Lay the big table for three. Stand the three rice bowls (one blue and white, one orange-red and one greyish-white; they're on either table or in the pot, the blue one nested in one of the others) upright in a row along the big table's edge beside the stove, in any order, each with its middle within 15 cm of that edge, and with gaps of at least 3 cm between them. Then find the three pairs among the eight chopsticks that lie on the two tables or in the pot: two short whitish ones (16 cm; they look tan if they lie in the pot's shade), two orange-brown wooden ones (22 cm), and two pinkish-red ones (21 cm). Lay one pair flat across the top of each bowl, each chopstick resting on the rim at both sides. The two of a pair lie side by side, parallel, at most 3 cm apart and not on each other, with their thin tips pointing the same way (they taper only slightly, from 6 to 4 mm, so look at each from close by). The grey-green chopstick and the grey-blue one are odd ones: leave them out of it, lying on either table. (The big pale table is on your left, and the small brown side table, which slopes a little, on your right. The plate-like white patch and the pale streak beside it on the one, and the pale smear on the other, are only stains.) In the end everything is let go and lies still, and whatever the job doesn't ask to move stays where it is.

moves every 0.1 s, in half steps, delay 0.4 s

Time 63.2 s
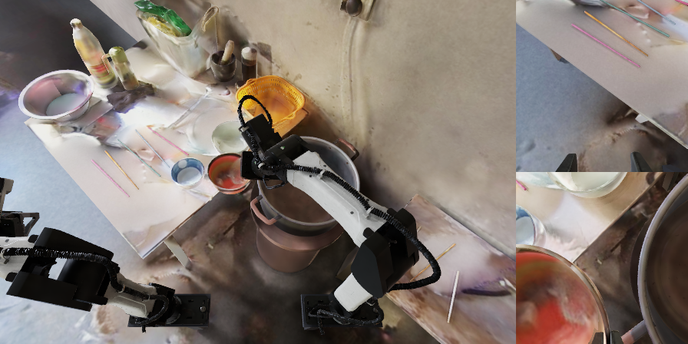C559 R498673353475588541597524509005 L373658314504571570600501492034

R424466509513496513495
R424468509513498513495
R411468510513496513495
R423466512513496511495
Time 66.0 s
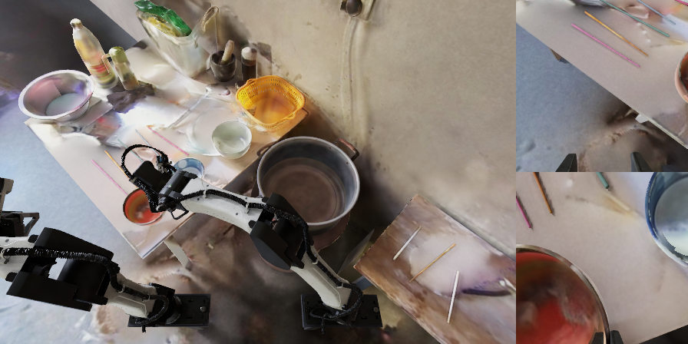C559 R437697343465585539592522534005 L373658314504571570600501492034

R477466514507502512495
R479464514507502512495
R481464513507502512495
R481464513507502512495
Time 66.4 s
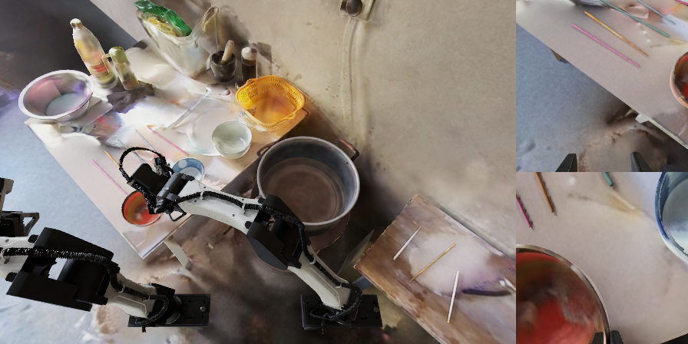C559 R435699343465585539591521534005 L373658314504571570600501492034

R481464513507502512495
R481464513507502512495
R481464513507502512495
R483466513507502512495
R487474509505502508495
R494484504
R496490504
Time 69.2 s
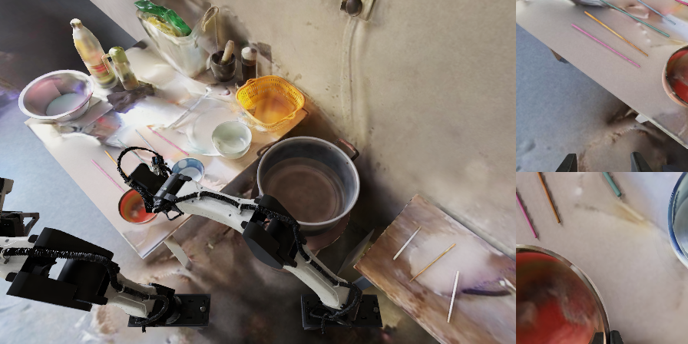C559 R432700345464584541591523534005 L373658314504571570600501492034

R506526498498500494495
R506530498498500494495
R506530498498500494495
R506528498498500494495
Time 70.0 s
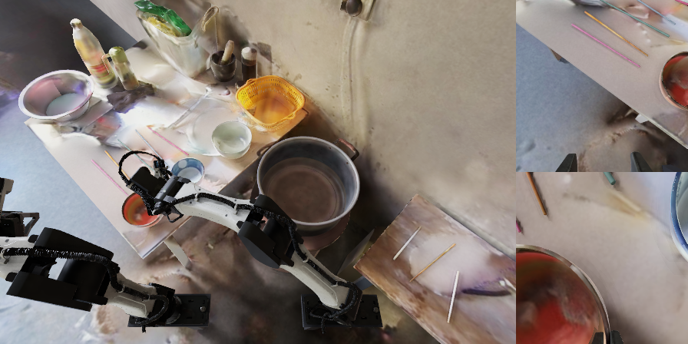C559 R432705345466585540592521534005 L373658314504571570600501492034

R515552491493500486495
R500500500500500500495
R500500500
hold
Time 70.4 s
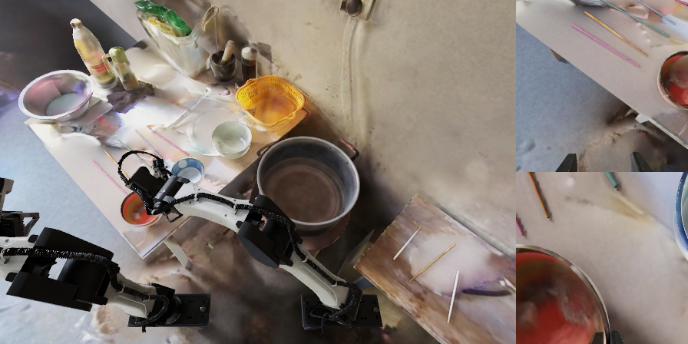C559 R431705345466585540592521533005 L373658314504571570600501492034

hold
R502502498500500498529
R502502498500500498529
R502504498500500498521
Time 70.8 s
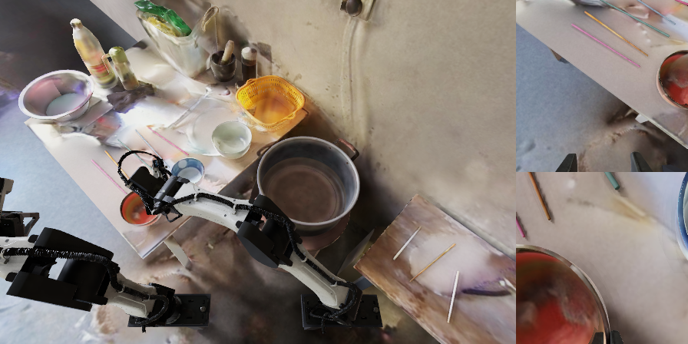C559 R431705346465585541592522533005 L373658314504571570600501492034

R504506498
R504506498
R504506498
R504486498500500502500
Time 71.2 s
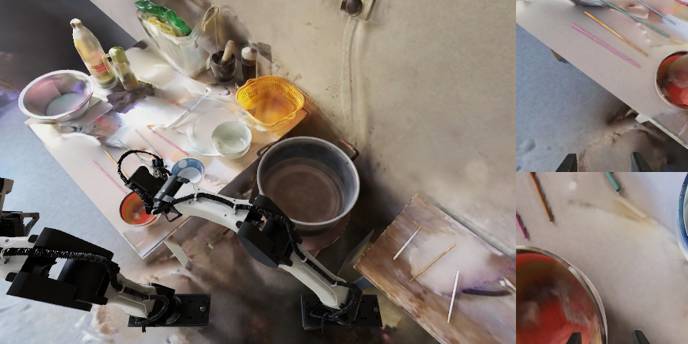C559 R431705346465584541592522533032 L373658314504571570600501492034

R502464498502500506500
R502444500505500508500
R502426498505500512500
R514382495505500512500
R526340494505502512500
R526354492503502510500
R555386486501506508500
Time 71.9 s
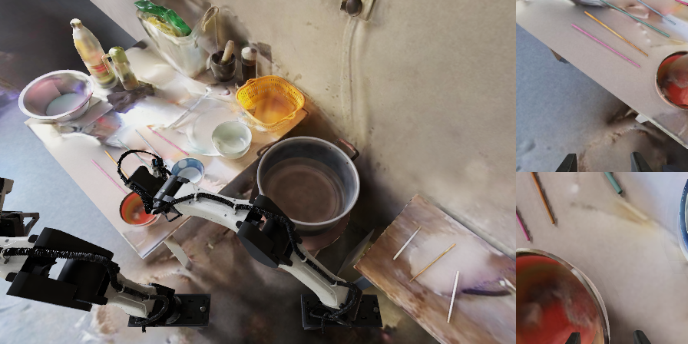C559 R430705346464584541592523533033 L373658314504571570600501492034

R589438478494508502500
R612474474490510497500
R581480484494508500500
R574476493497510508500
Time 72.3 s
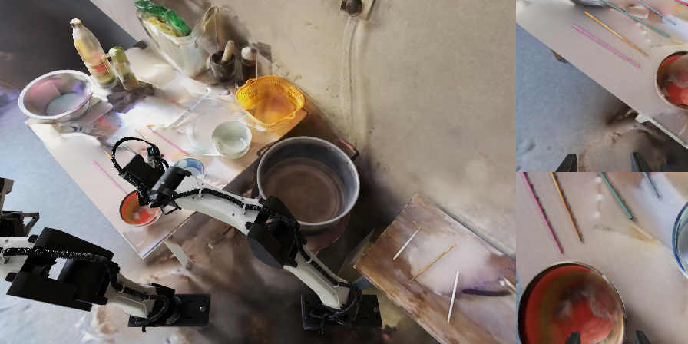C559 R429688347458579544590529533033 L373658314504571570600501492034

R578476492497512510500
R597482485495512510500
R574474491497510510500
R572472491497510512500
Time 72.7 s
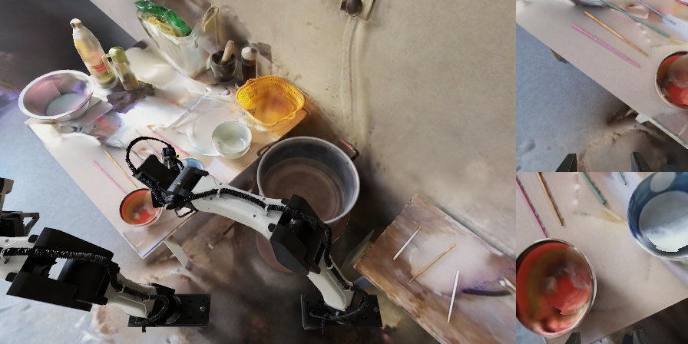C559 R442685342462582543592528529033 L373658314504571570600501492034

R573478489497510512500
R595490479495512510500
R575488485495508510500
R573484485495508510500
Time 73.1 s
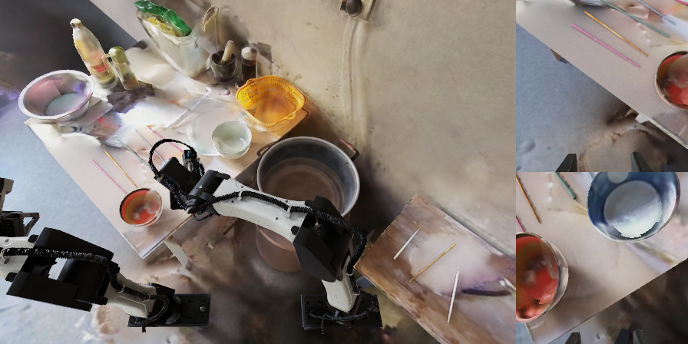C559 R454684340463582545593530523033 L373658314504571570600501492034

R575486483495508512500
R594496475495510508500
R575494479495508508500
R571492481495508508500
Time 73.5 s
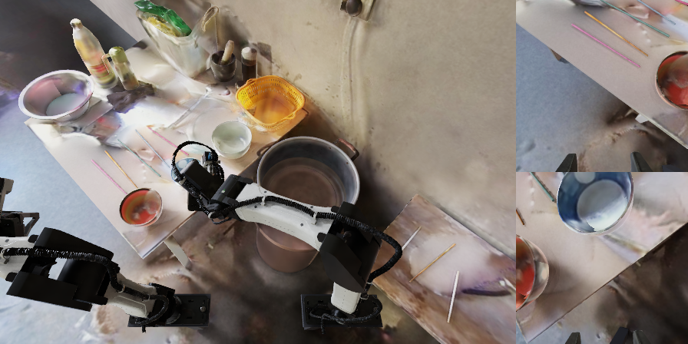C559 R465683339464581546593532517033 L373658314504571570600501492034

R577496478495508508500
R596506473492510507500
R577502476494508506500
R573500477496508506500
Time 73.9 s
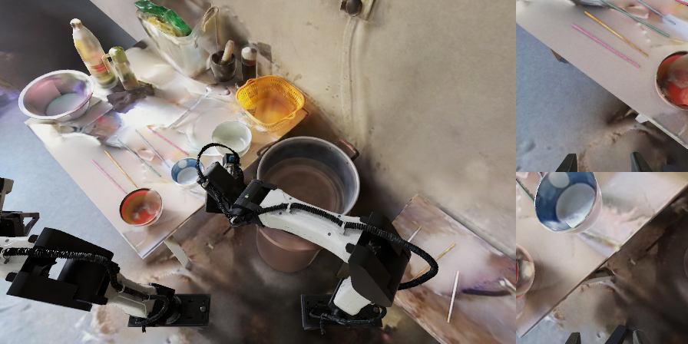C559 R477682337464580548593535511033 L373658314504571570600501492034

R578506472494508504500
R598514469492510503500
R578508474494508502500
R578512470494508500500
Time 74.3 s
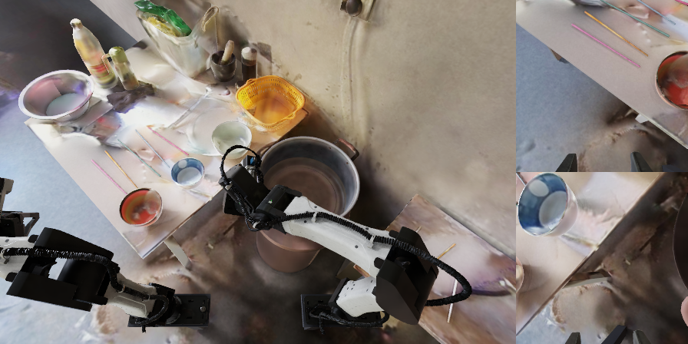C559 R488681336464579550592538505033 L373658314504571570600501492034

R584520464492508497500
R603528460490510495500
R584524464490508495500
R582526468489508493500
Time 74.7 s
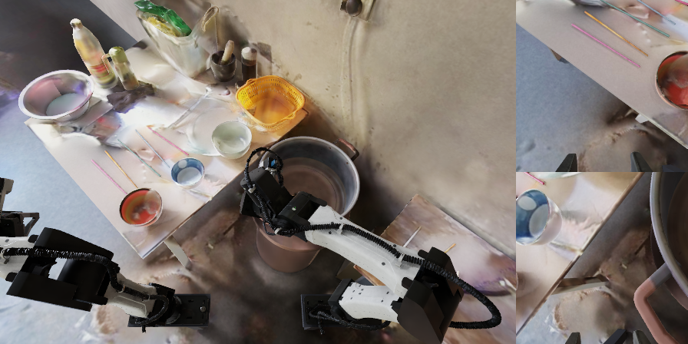C559 R498679335465577554591541500033 L373658314504571570600501492034

R586530470489508491500
R604534470491510489500
R582530468491504491500
R575530479493502488505
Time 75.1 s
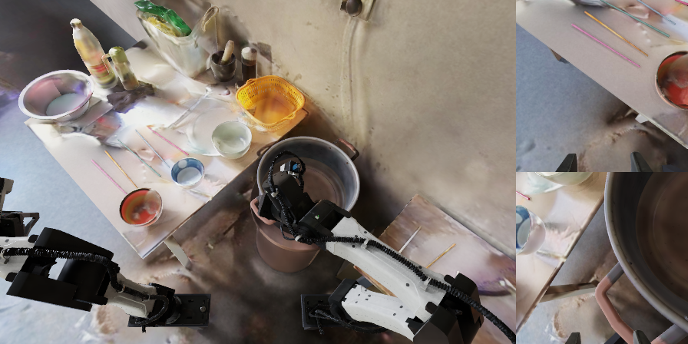C559 R510678333468575558590543493033 L373658314504571570600501492034

R576534491491504485505
R590536498491508483500
R569532489491502485500
R567530487493502484500
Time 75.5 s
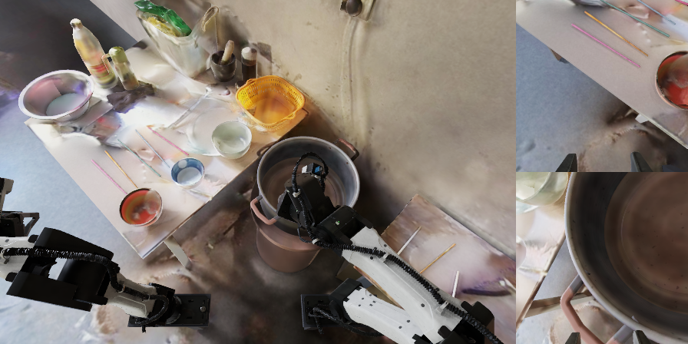C559 R523678333475575561589542485034 L373658314504571570600501492034

R571530489493502484500
R588532494493508484500
R565530487493502486500
R559528484493500486500
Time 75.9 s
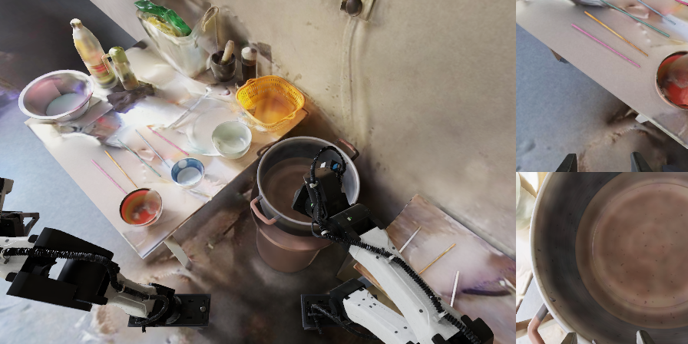C559 R535678337485576564590538476037 L373658314504571570600501492034

R563526483493500486500
R581526484493506486500
R561524482493502488500
R555524478493500490500
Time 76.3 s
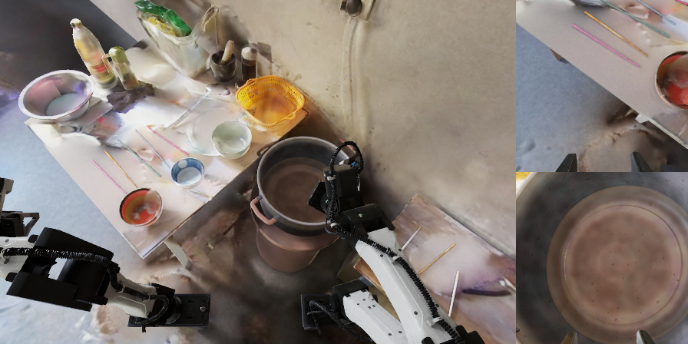C559 R547679340496576565589532468037 L373658314504571570600501492034

R560524476493500488500
R576524474493506488500
R554522476495502490500
R548524474495500490500
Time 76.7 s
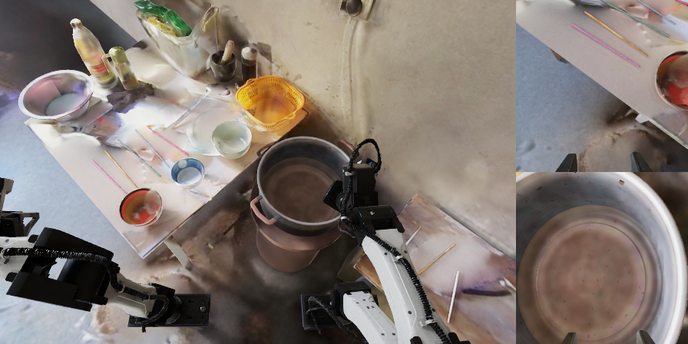C559 R560680340507576564588526460037 L373658314504571570600501492034

R554524470495500490500
R572524467495506488500
R550520474497502490500
R542524473497500490500
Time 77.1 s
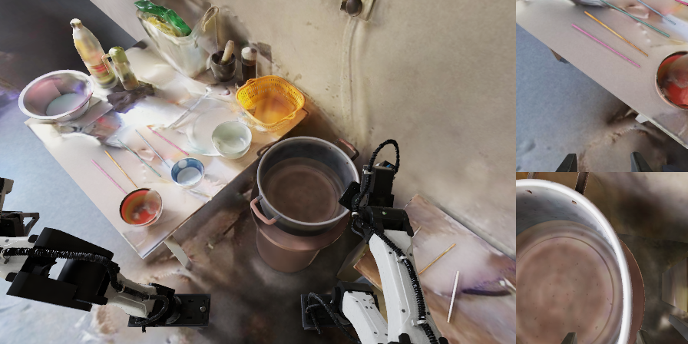C559 R572681339516577562585520452037 L373658314504571570600501492034

R548528468497500490500
R565532459495506490500
R546526469497502492500
R538528469497500492500
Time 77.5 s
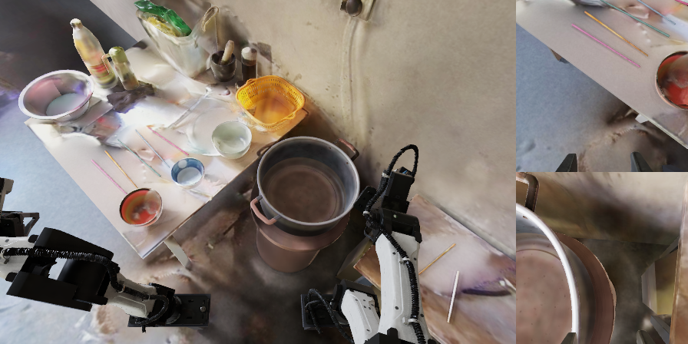C559 R583683335526577558582514445037 L373658314504571570600501492034

R539534463495500492500
R553540452495504490500
R535532463495500492500
R532530466497498492500
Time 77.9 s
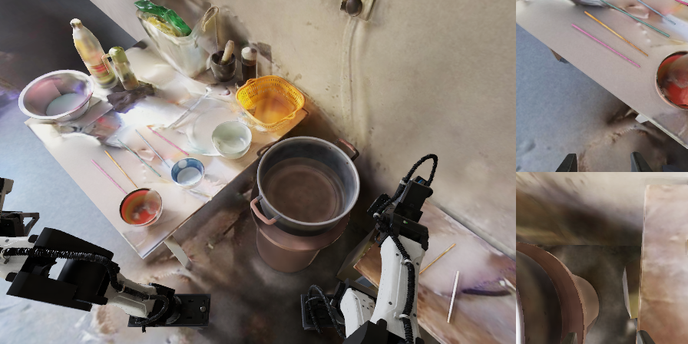C559 R594685330535577554577509437037 L373658314504571570600501492034

R535530461497500490500
R546540449495506490500
R529532460495502492500
R532530466495498492500
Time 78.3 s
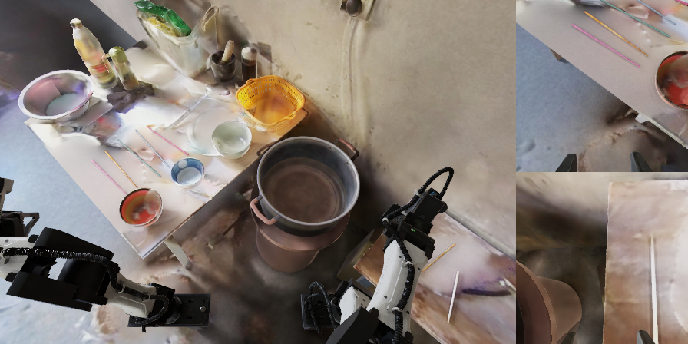C559 R603690324542577548572504431037 L373658314504571570600501492034

R540534465495500492500
R553544454493506492500
R532540468496500496500
R537534481498498496500
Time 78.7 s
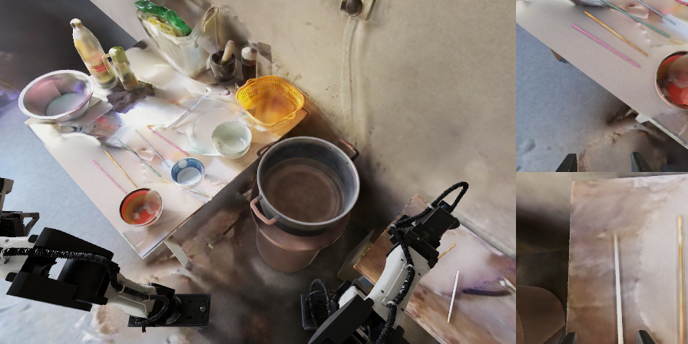C559 R612693316549576542567498425037 L373658314504571570600501492034

R549532488500498496500
R559538486500502496500
R547526491
R544512499505498492500
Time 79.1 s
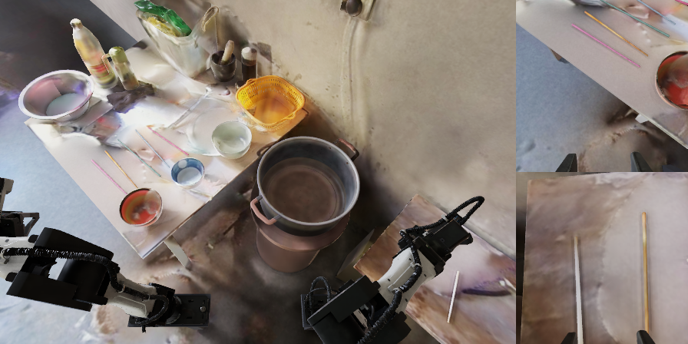C559 R621697309555576535560493420037 L373658314504571570600501492034

R540506503505496492500
R538506503506496494500
R534500504506496494500
R533494508506496494500
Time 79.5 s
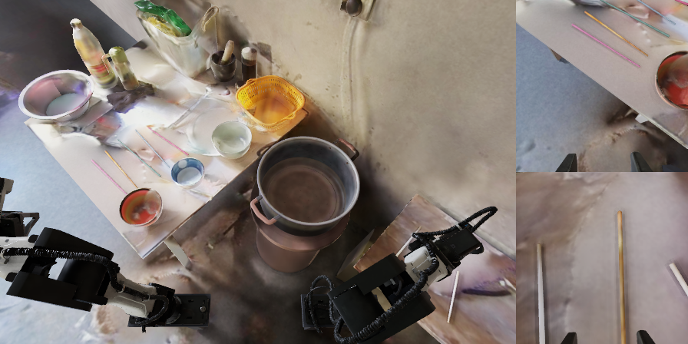C559 R629704306556577529555491417037 L373658314504571570600501492034

R529492508506494494500
R523494506506494496500
R518496505506494496500
R516496505506494498500
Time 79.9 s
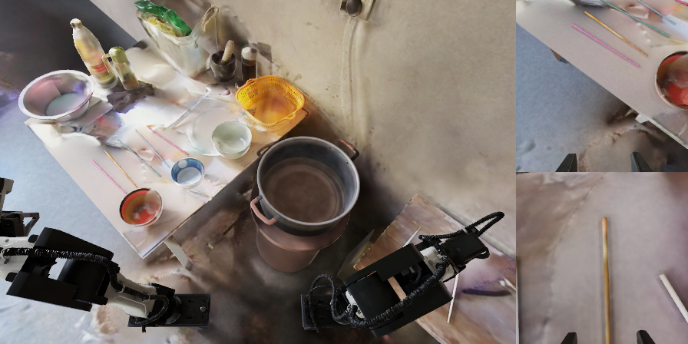C559 R635707304558577527553490416037 L373658314504571570600501492034

R516498505506494498500
R512496505504494498500
R507494508504494498500
R503494508504492498500
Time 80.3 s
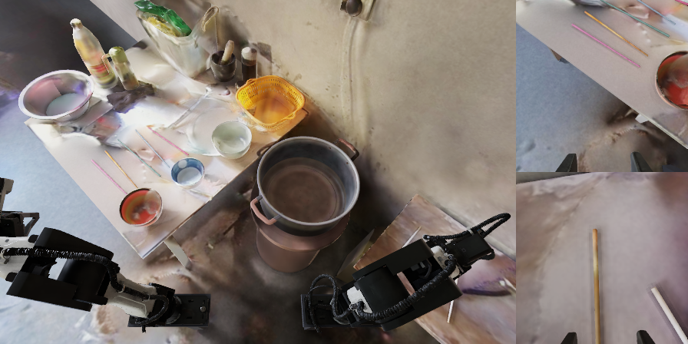C559 R638707304559576527551490415037 L373658314504571570600501492034

R501494508504492498500
R498496506504492498500
R498496506504492498500
R498496506504492500500
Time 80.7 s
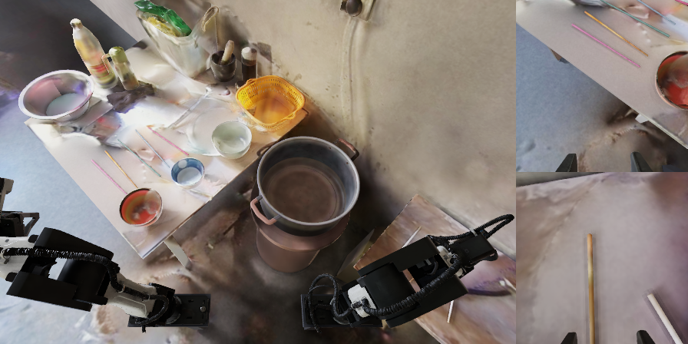C559 R640708304559576526551490414037 L373658314504571570600501492034

R496498506504492500500
R496498506504492500500
R496498506504492500500
R496498506504492500500
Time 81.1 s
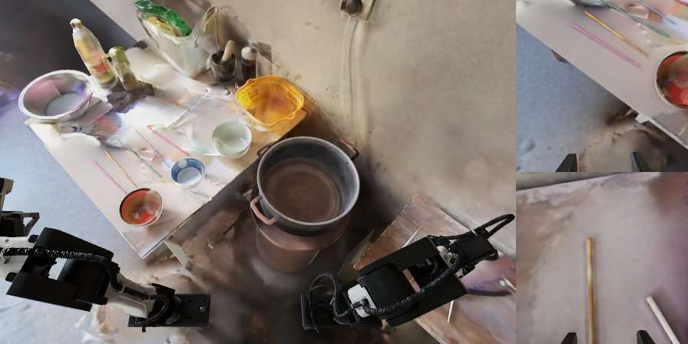C559 R641707304560575527551490414037 L373658314504571570600501492034

R496498506504492500500
R496498504504492500500
R496498504502494500500
R496500502
R494500502
R496500502
R494500502
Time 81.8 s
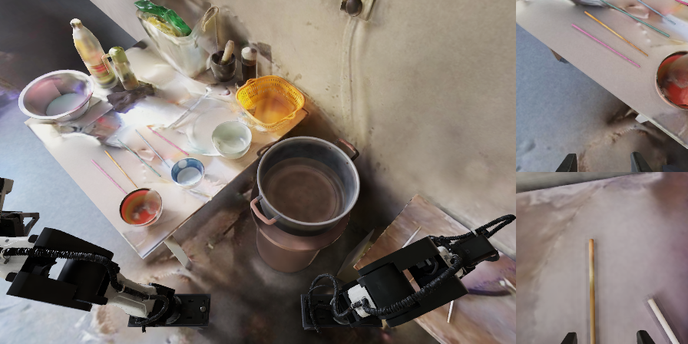C559 R641707305560575528552491415037 L373658314504571570600501492034

R494500502
R496500502
R496500502
R494500502
R496500502
R494500502
R494500502
R496500502
R492506503500496502500
R490512503500496504500
R488516503500496506500
R486520501499496508500
R484522501499496508500
R482524501499496508500
R482526499499496508500
R480528499499494510500
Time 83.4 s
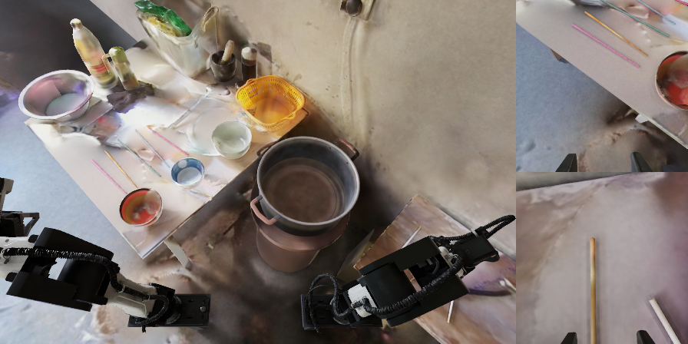C559 R641707305559575529552491415037 L373658314504571570600501492034

R478530500499494510500
R478530500499496510500
R480532497497496510500
R480530495497498510500
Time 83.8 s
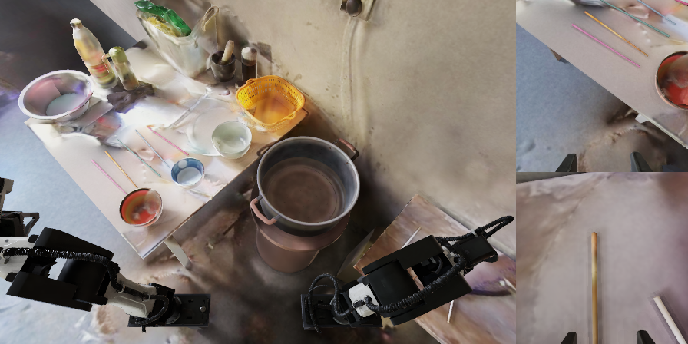C559 R640709305557577528553492416037 L373658314504571570600501492034

R478532496497498510500
R478530496497498510500
R478530496497498510500
R478532496497498512500
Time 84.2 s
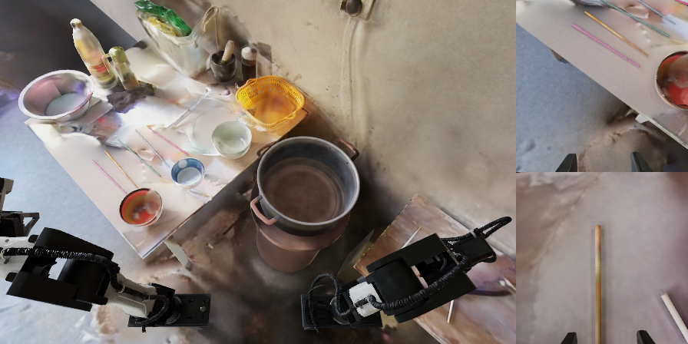C559 R640711305555578528554492416037 L373658314504571570600501492034

R478532496497498512500
R478530496497498510500
R478528496497498510500
R478528496497498510500
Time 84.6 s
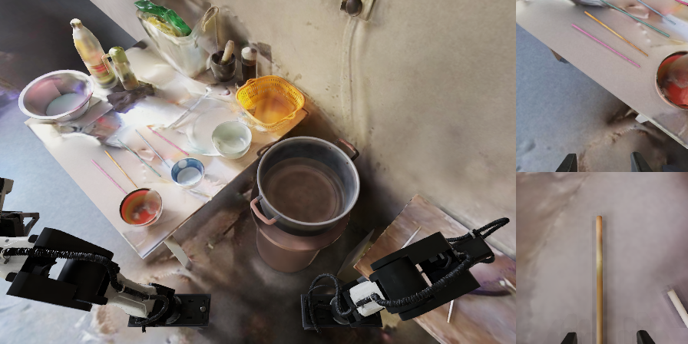C559 R639714305553580527554493416037 L373658314504571570600501492034

R478530496497498510500
R476530496497498512500
R476530496497498512500
R476528496499498510500
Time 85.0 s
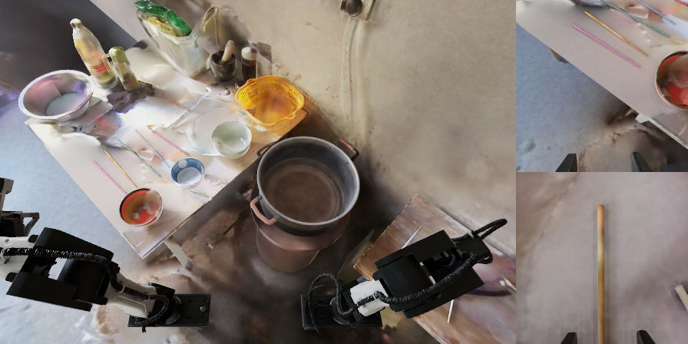C559 R638717304551582526554494416037 L373658314504571570600501492034

R475528494497498510500
R475528494497498512500
R471532494497498512500
R469536492495498514500
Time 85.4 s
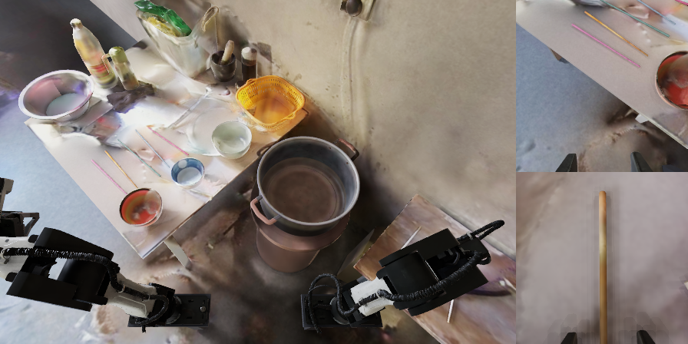C559 R637719304548584525555494416037 L373658314504571570600501492034

R465542488495498518500
R461544487493498521500
R500500500500500500500
R500500500
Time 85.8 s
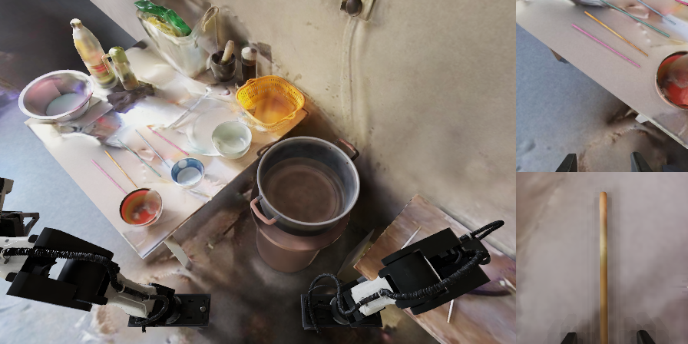C559 R638720304549583526555494416037 L373658314504571570600501492034

hold
R498502498
R496502498
R496504498
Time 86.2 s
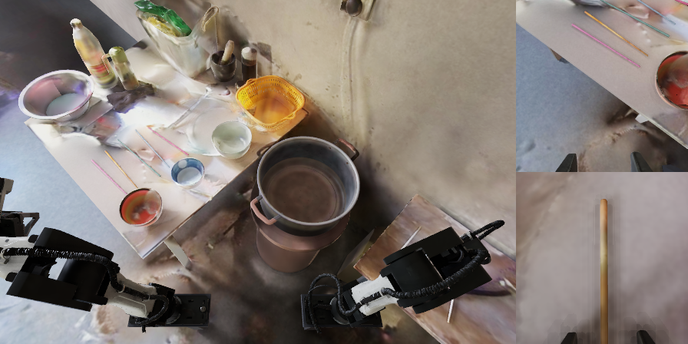C559 R639720305549583527555495417037 L373658314504571570600501492034

R496504498
R496508498
R496510498
R496512498
R496514498
R494514496498500502462
R490514495498500504462
R487514493498500504484
R487514493
R487514493
